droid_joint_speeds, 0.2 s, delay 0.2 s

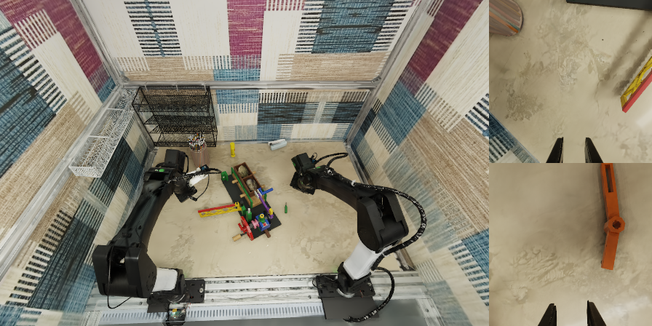R joints 20 99 69 -36 13 43, 387 -206 89, 42 -9 -90, -42 -90 -10, 26. L joints -6 80 72 -58 0 50, 324 273 188, 40 -4 -92, -76 -57 -30, 18. Camera -111 61 889, 62 -2 -78, -3 -100 0

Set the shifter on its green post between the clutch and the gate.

[-0.02, 0.02, -0.07, 0.05, 0.04, 0.07, 0.71, 0.00, 0.00, 0.00, 0.00, 0.00, 0.00, 0.80]
